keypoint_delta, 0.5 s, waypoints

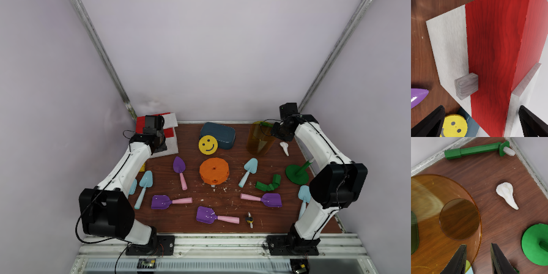R 392 609 517, 21 87 45, 86 6 -51, 27. L -246 585 494, -19 70 69, -17 -72 68, 93. Camera 800, -1 77 64, 100 1 0

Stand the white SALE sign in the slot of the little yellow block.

R500500500504500498496499502 L523500499500500499500500499
